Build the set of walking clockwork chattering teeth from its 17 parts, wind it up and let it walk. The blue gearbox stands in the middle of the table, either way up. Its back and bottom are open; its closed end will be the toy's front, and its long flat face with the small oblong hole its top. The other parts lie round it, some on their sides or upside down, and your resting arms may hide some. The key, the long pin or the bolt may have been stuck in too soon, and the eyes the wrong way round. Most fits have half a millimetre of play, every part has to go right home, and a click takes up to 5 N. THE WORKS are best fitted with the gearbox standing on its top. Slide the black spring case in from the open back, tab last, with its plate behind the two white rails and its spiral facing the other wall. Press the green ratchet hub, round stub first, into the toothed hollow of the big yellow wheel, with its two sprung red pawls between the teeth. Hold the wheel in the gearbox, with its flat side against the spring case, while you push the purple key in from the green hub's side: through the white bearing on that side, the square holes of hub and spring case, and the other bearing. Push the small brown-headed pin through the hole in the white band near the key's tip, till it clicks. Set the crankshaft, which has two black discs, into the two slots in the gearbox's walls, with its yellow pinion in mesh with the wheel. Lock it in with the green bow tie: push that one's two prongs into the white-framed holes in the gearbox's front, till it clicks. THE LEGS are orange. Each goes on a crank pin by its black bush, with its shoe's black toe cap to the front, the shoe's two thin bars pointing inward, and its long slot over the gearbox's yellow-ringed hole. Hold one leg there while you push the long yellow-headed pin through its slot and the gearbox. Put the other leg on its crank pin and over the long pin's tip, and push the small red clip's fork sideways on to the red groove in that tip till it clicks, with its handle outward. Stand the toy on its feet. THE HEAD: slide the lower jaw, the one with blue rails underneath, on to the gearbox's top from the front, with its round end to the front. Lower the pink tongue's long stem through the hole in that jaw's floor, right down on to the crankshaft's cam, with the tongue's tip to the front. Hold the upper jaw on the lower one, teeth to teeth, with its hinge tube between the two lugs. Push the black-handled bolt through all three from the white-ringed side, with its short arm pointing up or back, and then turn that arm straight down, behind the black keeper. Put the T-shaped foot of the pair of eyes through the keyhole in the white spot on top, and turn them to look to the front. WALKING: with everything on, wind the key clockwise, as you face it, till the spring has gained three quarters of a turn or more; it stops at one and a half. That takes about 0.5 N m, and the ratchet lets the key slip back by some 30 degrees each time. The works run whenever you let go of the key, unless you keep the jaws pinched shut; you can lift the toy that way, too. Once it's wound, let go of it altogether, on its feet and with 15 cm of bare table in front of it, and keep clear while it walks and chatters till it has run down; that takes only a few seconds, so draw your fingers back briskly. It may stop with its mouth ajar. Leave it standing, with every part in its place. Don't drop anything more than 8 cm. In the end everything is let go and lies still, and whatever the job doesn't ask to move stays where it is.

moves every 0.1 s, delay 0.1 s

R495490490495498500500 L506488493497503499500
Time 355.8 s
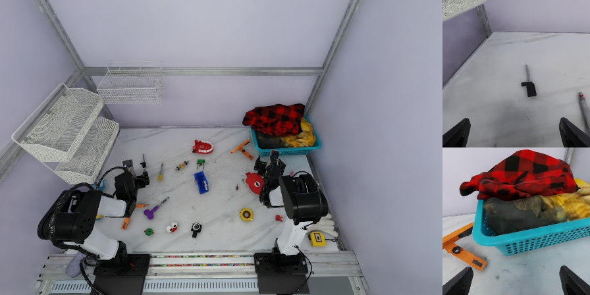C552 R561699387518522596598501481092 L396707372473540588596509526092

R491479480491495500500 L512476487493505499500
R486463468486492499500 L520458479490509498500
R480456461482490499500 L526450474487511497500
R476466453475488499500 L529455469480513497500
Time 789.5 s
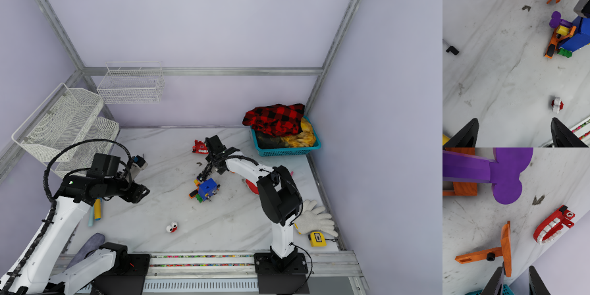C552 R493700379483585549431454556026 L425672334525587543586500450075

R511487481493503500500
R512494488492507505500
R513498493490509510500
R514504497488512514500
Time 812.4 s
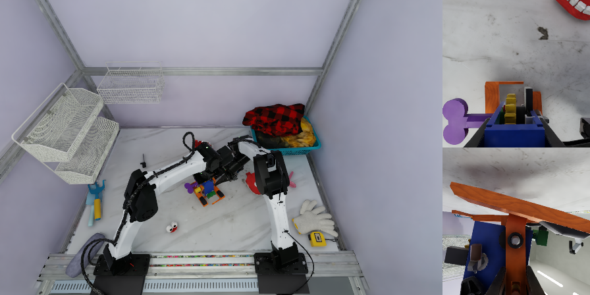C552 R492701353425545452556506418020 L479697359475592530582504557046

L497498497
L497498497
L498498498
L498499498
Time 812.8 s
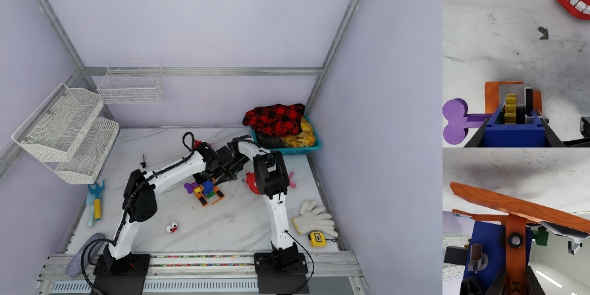C552 R492701352425545452557507418020 L479697359475592531583504556046

L498499498
L498499498
L498499498
L498499498
L498500498
L498500498
L498500499
L498500499
L498500499
L498500499
L498500499
L498500499
L498500499
L498500499
L498500499
R501504501 L499503499
R501507501 L499506499
R501510501 L499509499
R500513501 L499512500
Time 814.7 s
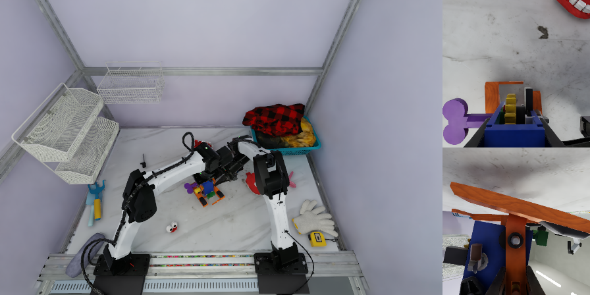C552 R492701352425545451557507418020 L479697358476592531583503556046

R500512502 L499511500
R500513502 L499512501
R499514503 L500513500
R499514503 L499512500
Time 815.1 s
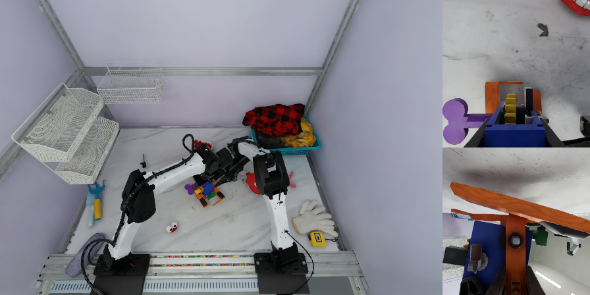C552 R492703351426546451558506419020 L479698358476592531583503555046

R499512503 L499511500
R499511504 L498509500
R499510504 L498508500
R499510504 L498508500
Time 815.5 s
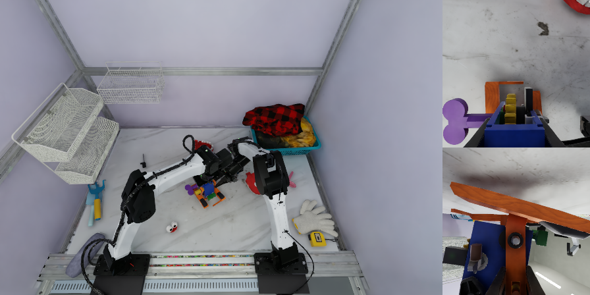C552 R492704351426546451558507419020 L480699358476592531583502555046

R498510504 L498508500
R498509504 L498508500
R498509503 L498507500
R498507503 L499506501
R499506503 L499505501
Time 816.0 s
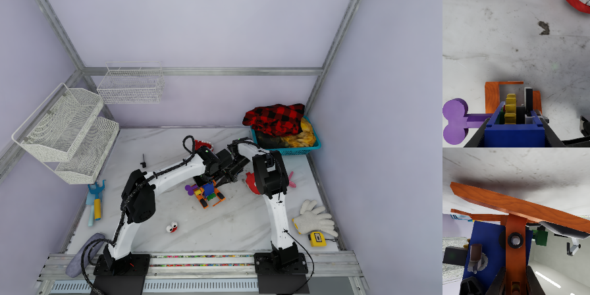C552 R492705351426545451558506419020 L479700358476592531583503556046

R499505503 L500504501
R500503502 L501503500
R500503502
R500503501 L501502500
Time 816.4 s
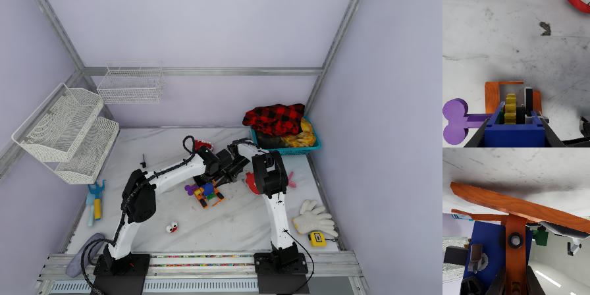C552 R492705352425544451557507418020 L479701358475592531583503556046

R501503501
R501502501
R501502501
R501502501
R501502501
R501502501
R501502501
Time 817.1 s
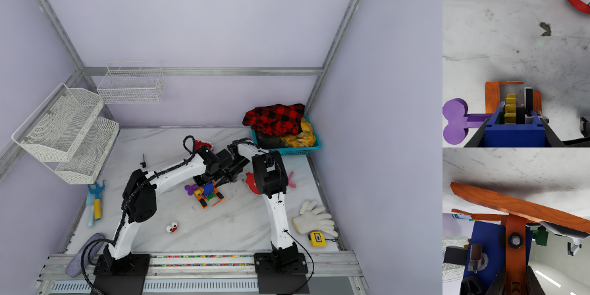C552 R492705352425544451557507418020 L479701358475592531583504556046

R500502501
R500502501
R500502501
R501502501500500499514
R501502501500500499512
R501502501500500499510
R501497498
R501493497
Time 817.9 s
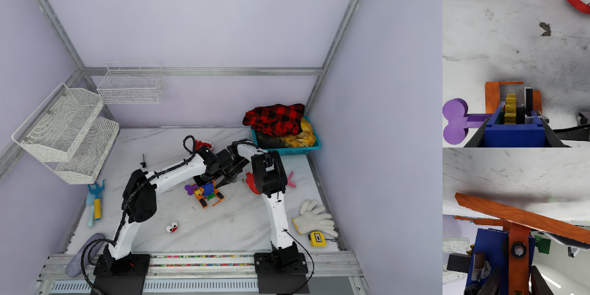C552 R491708353425545452557508418031 L479701359475592531583504556046

R502493497
R502493497
R502494497
R501494498
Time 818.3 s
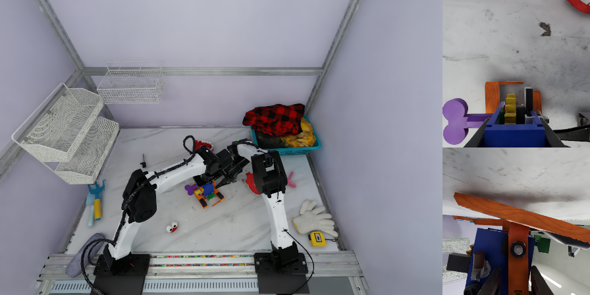C552 R492707353425544451557507418031 L479701359475592531583504556046

R501495499
R501495499
R500496500
R500496500
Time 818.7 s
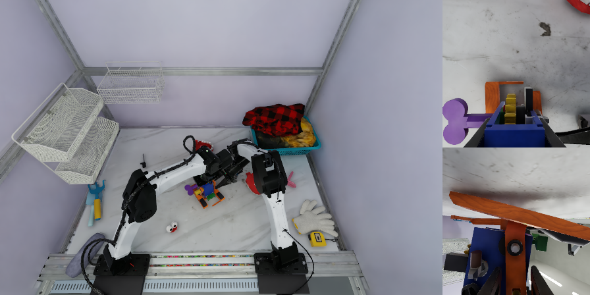C552 R492707352425545451557506418031 L479701359475592531583504556046

R500498500
hold
hold
hold
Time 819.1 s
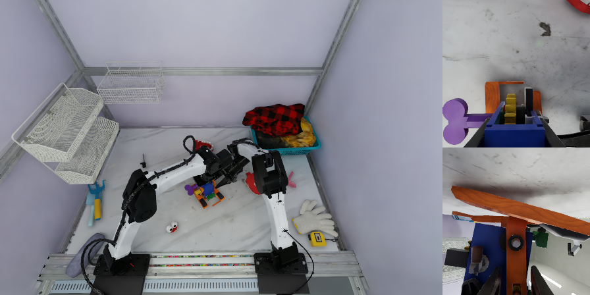C552 R492706352425545451557506418031 L479701359475592531583504556046

R508496505500500500514
R516491510500500500514
R521489510504498500508
R525493507506496500500
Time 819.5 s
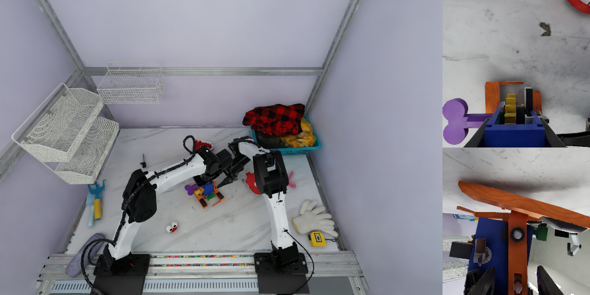C552 R494703354425546452557508418044 L479701359475592531583504556046

R524501495510490500500
R521503489515486500500
R520503486519483501500 L500498499500502500490
R520503483521482501500 L500495500500504500490
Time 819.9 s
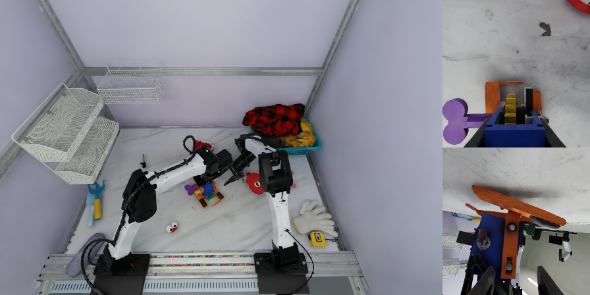C552 R501702355428551452562516424044 L479701359475592531583504556046

R521506484522481501500 L501495500500509500490
R522509486522480500500 L502495501500513501490
R523511489523480500500 L503495501500517500490
R524512490523479500500 L504495500500519499490
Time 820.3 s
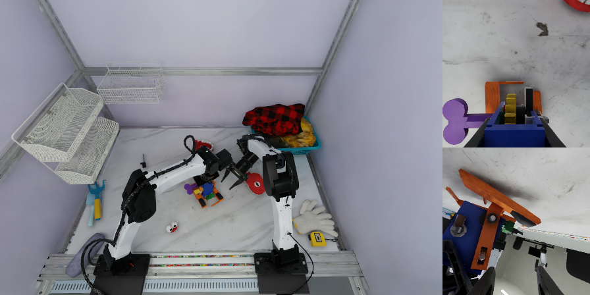C552 R507701349437560451574530440044 L479701359475591532586505551046

R524513490522479500500 L506496500500520498490
R524513491522478500500 L508496499499520498490
R525513491521478500500 L509495499499521497490
R525513491521477500500 L511495498498521496490
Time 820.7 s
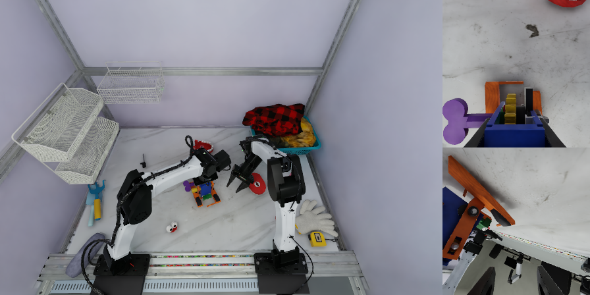C552 R513702345446570453584540463044 L479700360478590537593507537046

R526513492521476499500 L512498498498519496490
R525513492520476499500 L512501497497517495490
R526513492520475498500 L512501496497512494490
R526514492519475498500 L512501495497509494490
